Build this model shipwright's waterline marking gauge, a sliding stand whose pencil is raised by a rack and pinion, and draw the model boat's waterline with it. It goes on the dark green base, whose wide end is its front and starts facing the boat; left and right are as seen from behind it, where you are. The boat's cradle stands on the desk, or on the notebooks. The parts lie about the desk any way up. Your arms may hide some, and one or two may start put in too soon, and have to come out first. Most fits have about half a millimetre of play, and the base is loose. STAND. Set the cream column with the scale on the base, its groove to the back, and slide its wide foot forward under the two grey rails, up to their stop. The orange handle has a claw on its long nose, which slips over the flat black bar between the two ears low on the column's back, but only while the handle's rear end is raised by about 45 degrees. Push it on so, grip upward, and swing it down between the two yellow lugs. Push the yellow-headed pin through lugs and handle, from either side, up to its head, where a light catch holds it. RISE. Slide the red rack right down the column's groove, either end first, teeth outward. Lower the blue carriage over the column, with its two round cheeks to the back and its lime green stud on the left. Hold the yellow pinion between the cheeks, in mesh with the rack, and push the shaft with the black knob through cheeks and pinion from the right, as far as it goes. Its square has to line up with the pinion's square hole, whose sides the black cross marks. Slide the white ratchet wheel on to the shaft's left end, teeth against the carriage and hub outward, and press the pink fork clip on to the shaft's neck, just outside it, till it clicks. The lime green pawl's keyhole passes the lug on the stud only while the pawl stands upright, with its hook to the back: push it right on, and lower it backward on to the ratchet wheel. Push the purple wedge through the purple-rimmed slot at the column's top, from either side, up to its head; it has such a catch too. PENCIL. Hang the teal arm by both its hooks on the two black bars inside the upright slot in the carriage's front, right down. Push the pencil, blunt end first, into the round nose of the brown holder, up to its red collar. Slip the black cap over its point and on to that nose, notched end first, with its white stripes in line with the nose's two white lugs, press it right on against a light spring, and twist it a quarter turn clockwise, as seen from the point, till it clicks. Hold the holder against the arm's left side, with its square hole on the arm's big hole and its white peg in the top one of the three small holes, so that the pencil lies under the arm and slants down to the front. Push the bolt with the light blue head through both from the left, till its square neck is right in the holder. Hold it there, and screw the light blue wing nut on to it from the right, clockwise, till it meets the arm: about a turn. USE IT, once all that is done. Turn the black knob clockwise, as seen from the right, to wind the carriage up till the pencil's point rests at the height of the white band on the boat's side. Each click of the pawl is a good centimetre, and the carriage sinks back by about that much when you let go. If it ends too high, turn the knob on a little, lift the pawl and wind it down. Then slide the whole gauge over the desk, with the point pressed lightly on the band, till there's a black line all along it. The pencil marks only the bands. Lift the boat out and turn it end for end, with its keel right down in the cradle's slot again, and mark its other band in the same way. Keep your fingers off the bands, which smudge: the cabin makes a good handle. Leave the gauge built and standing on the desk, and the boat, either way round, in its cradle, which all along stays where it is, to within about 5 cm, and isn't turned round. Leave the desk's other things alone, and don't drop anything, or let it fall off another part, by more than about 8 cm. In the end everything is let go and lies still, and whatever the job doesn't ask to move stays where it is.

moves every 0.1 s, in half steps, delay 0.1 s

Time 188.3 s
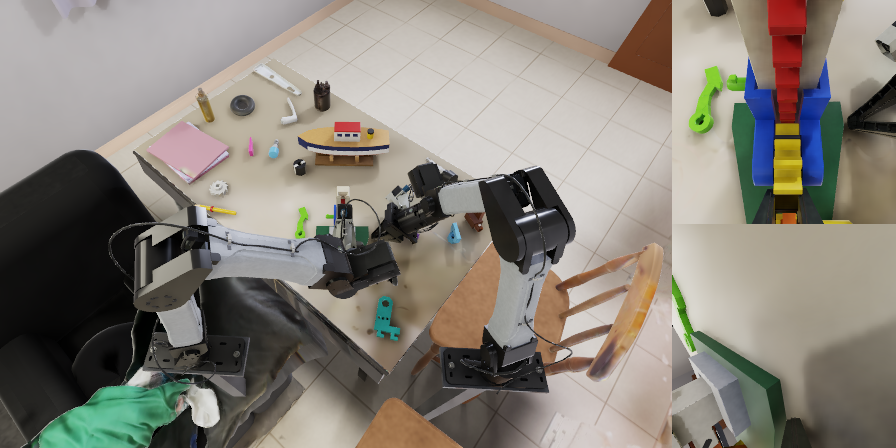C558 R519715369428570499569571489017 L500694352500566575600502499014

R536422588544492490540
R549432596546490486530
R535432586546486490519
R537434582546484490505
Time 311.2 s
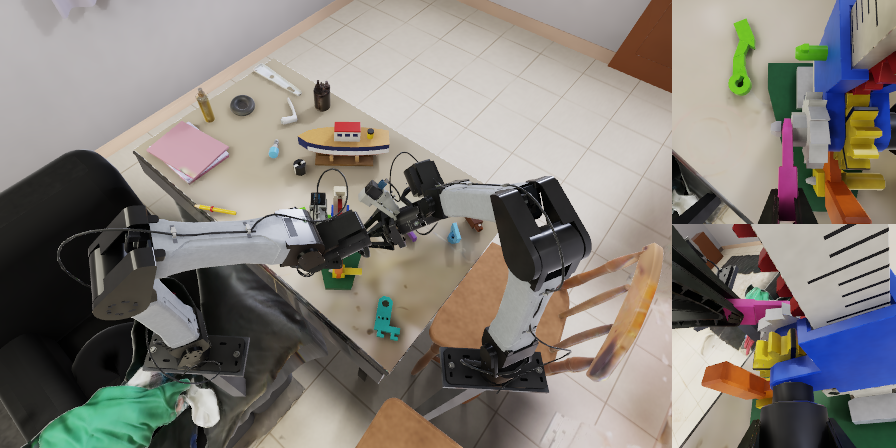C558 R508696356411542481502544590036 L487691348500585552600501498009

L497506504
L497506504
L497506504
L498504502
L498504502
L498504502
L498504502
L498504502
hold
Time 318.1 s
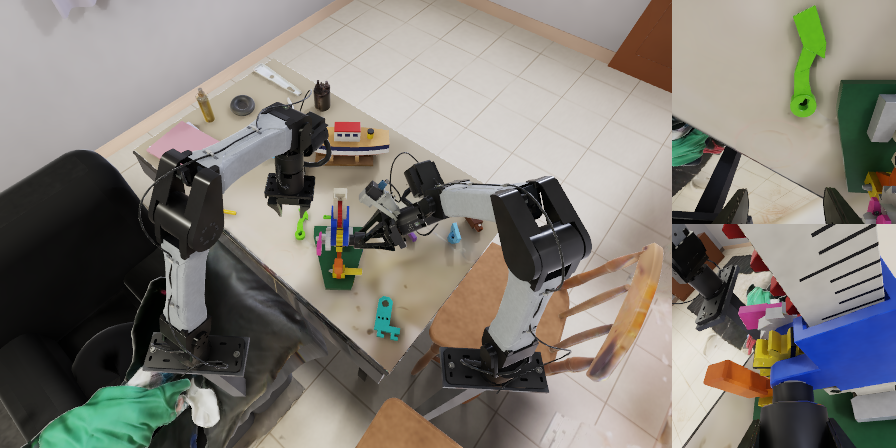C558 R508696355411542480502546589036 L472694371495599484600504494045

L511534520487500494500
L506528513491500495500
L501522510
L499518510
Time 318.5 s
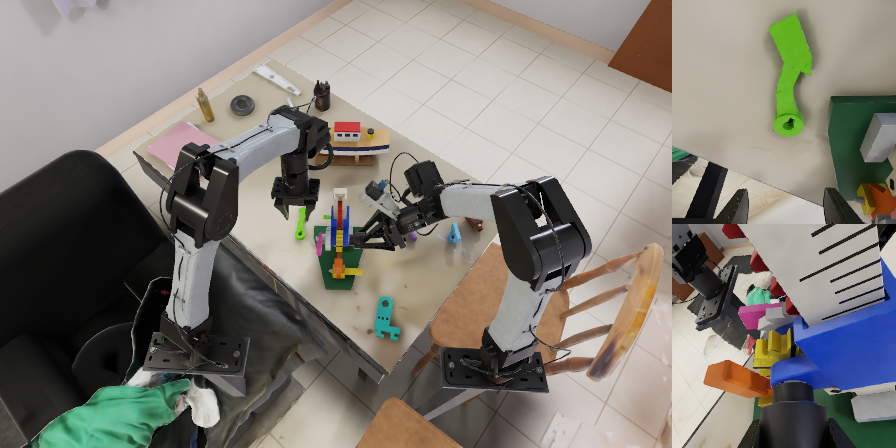C558 R508696355411542480502546589036 L474700372497597476600501494045

L497520508
L493524505498500502500
L490528499495500503500
L488532496494500503500
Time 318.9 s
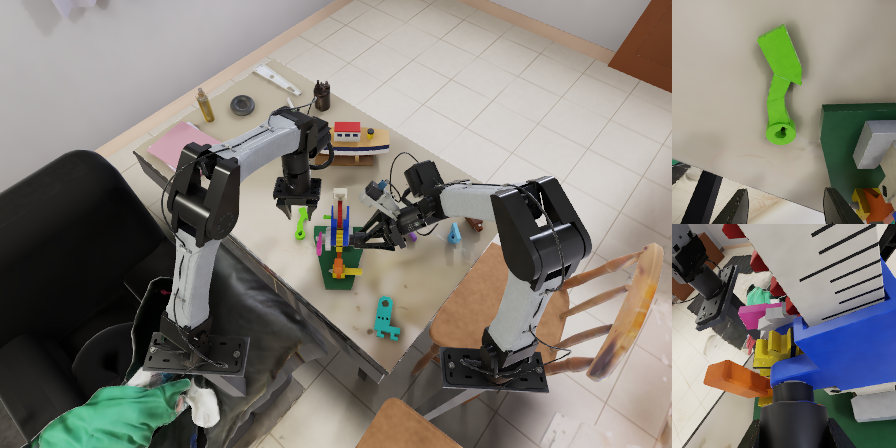C558 R508696355411542480502546589036 L475701373499597477600499494045

L488528496494500503500
L486522496495500503500
L486518498
L486514498
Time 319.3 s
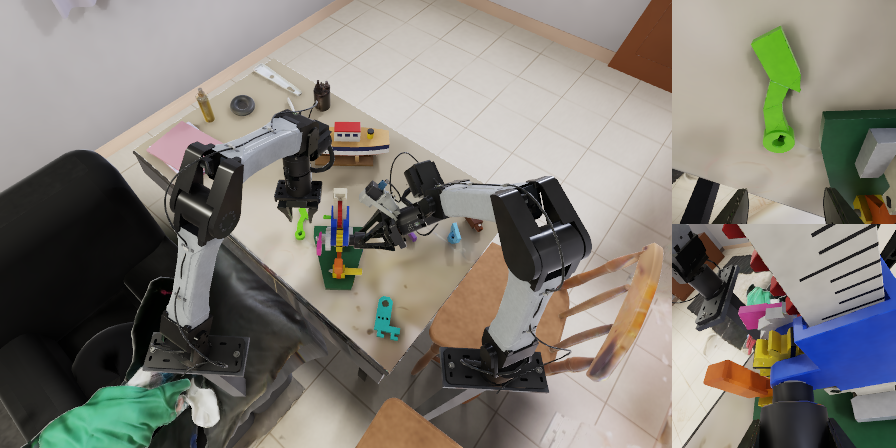C558 R508696355411542480502546589036 L475703373499597476600499494045

L486512498
L486512498
L488510498
L492508501
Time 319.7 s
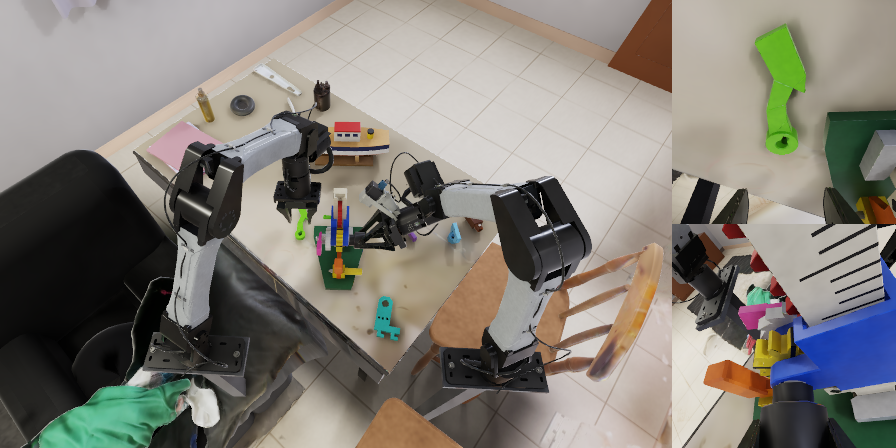C558 R508696355411542480502546589036 L474704372499597475600499494045

L494506499
L496504501
hold
hold
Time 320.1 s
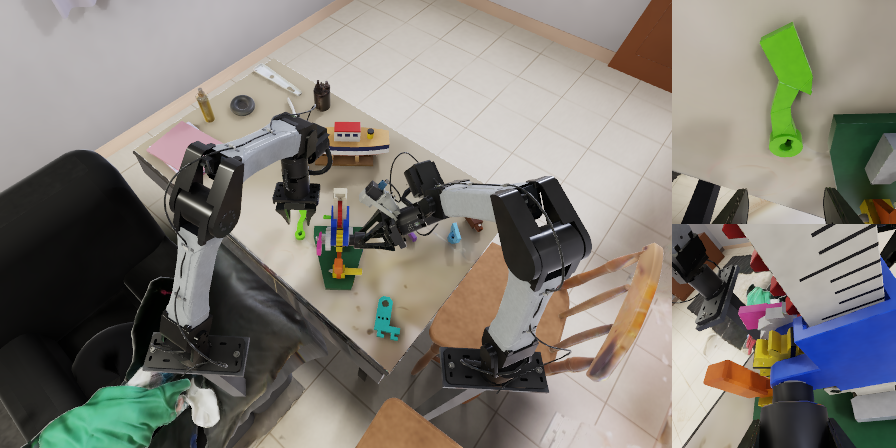C558 R508696355411542480502546589036 L474705372499597475600500494045

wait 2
L501516496
L501530492
L499528490
L502524488
L503522490
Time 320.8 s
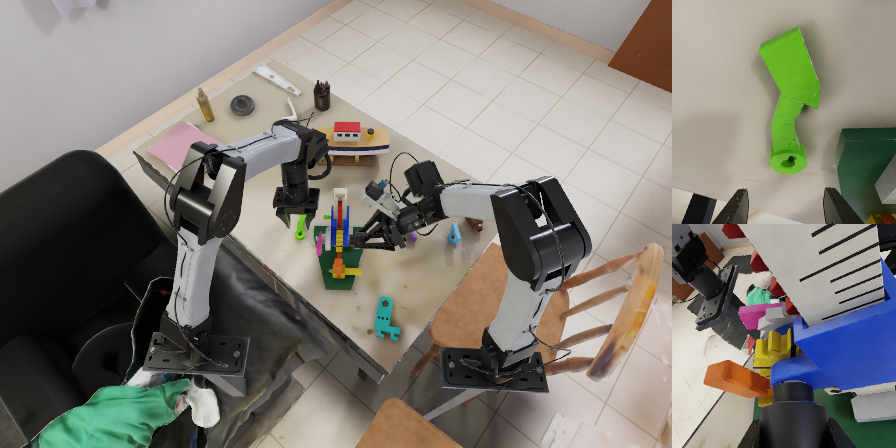C558 R508696355411542480502546589036 L473710372499597475600499494045

L502522488
L501514490
L503512492
L505514493
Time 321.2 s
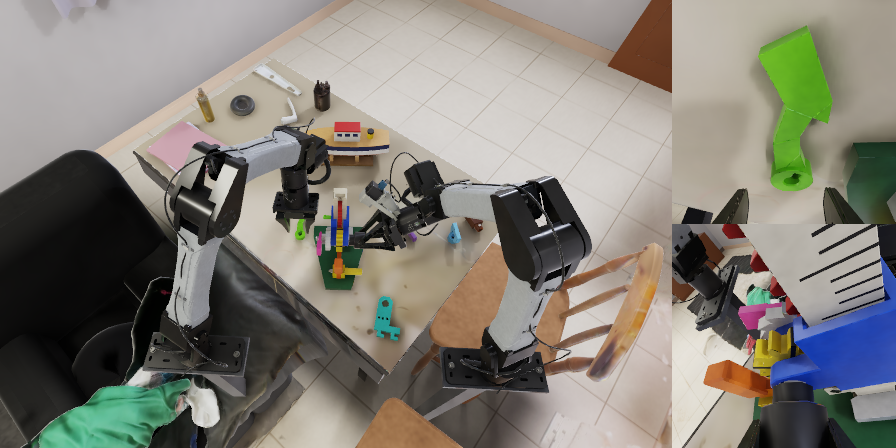C558 R508696355411542480502546589036 L473713371499597475600499494045

L505516491
L504518488
L505514491
L505508491
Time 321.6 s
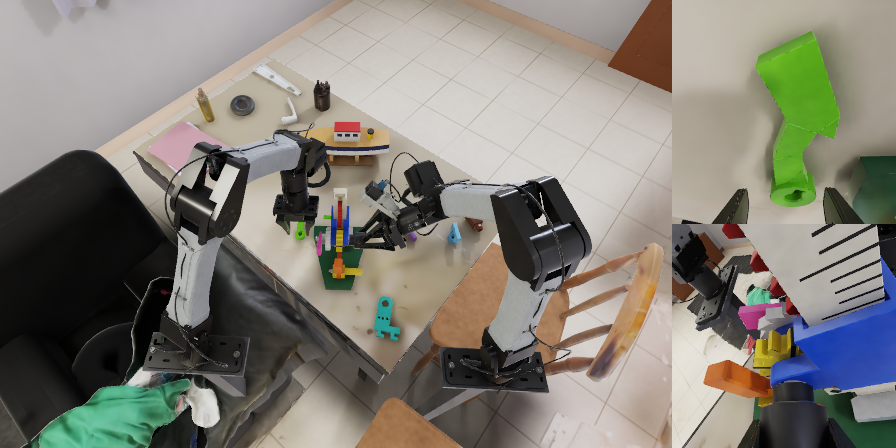C558 R508696355411542480502546589036 L473715370499597475600499494045

L507502493
L507500493
L507500493
L507500493
L507500495
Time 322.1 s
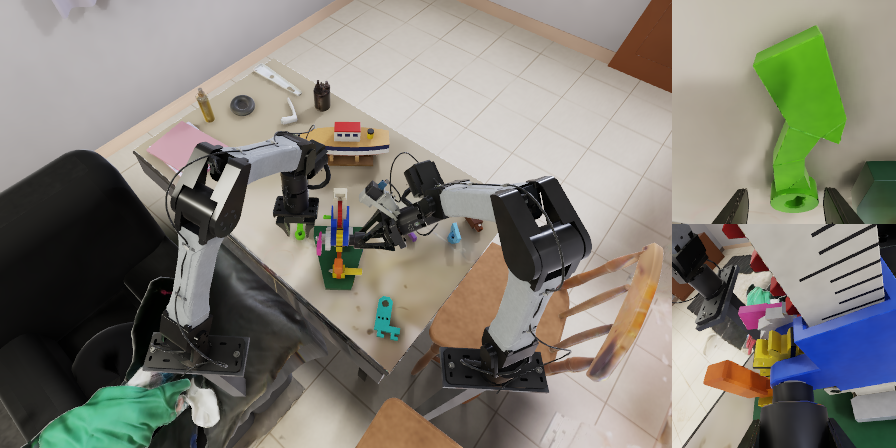C558 R508696355411542480502546589036 L473716370499597475600500493045

L504498499
hold
L500498500500500500460
L500498500500500500460
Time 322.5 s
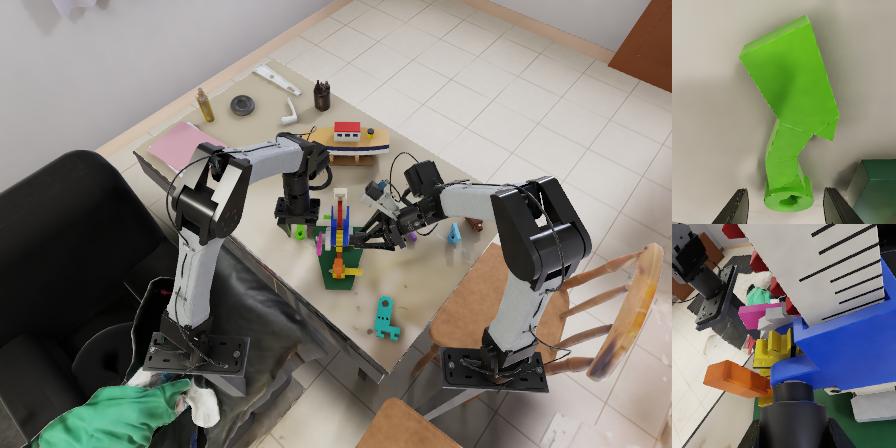C558 R508696355411542480502546589036 L473716369498597475600500494025

L500498500500500500475
L500498500500500500475
L500498500500500500475
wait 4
L500472502
L500444502500500498490
L508432515506504489490
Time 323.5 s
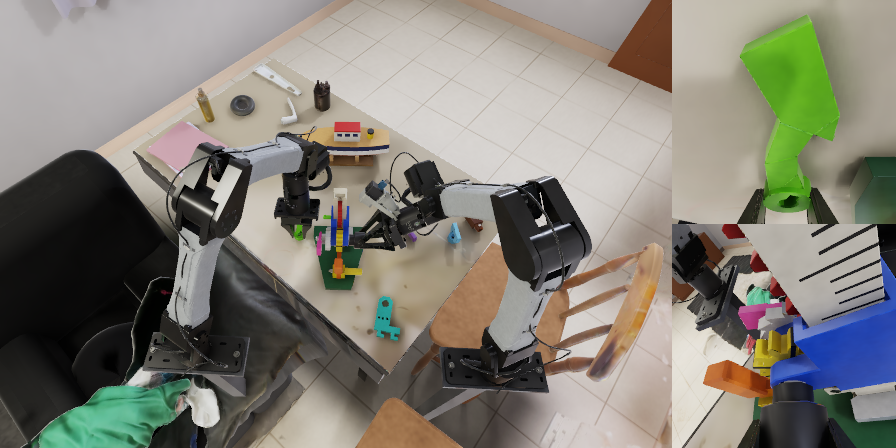C558 R508696355411542480502546589036 L472714367496596471600502494025

L519428535515508476490
L526432542521514463490
L528434546524520455490
L530436549525524451490
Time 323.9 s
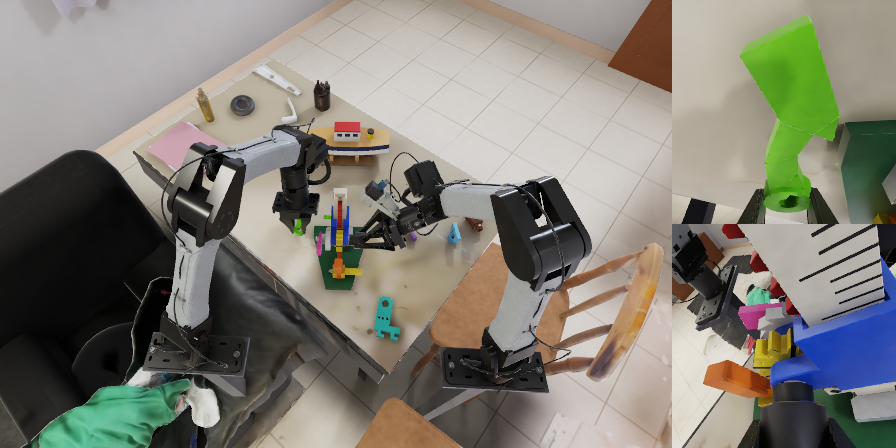C558 R508696355411542480502546589036 L475709372505597477599492490025

L527440540523528453490
L526444534525530453490
L524442530527532453490
L520438527526532455490
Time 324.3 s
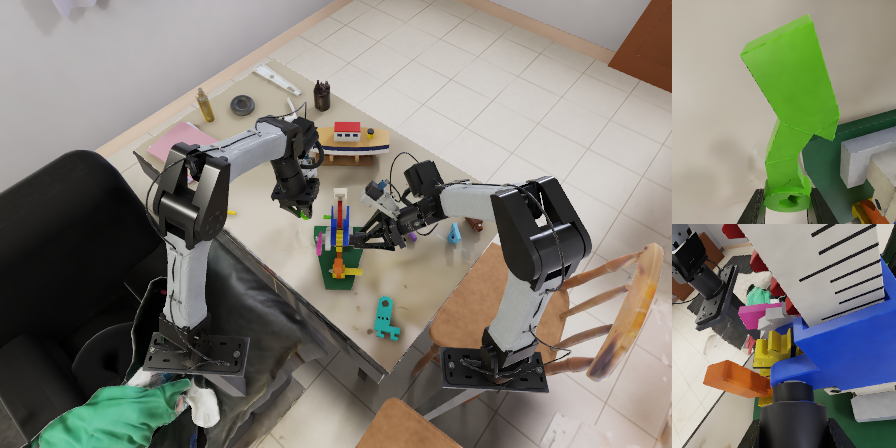C558 R508696355411542480502546589036 L478704379523596488594474477025

L520436527528532457490
L519434527532532458490
L517434525534534460490
L515430522535534463490
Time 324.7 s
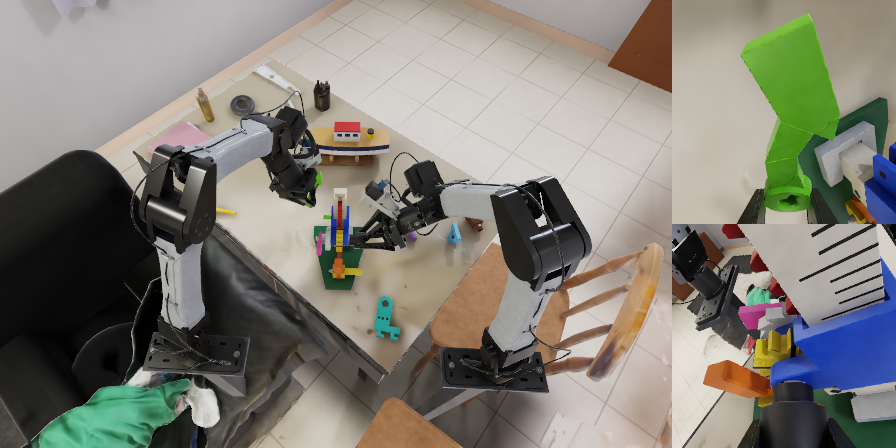C558 R508696355411542480502546589036 L481698384539592497584463461025

L513426522535534463490
L512426518537534465490
L510426517539534465490
L509436507537536465490
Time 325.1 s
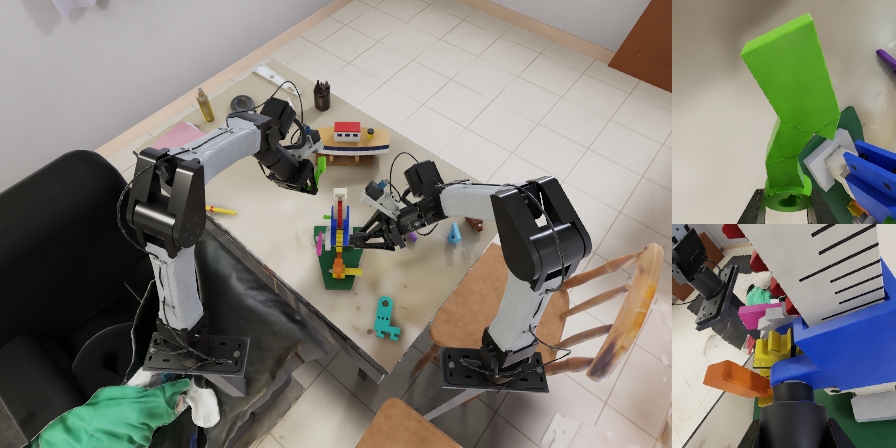C558 R508696355411542480502546589036 L482691389553585505572459444025

L508446499535536464490
L506468483530540462490
L508480471526542459490
L505488460524544457490
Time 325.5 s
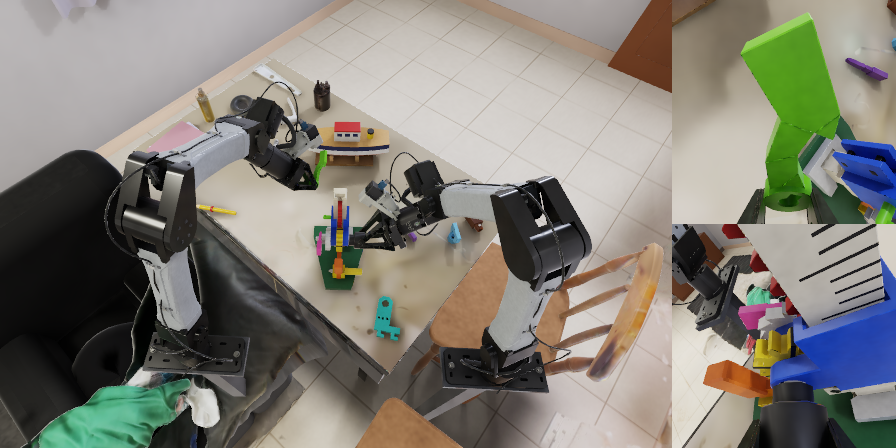C558 R508696355411542480502546589036 L482691388566575506556457429025

L506486456524542455490
L504480454529540453490
L504474454531540450490
L501468452533538450490
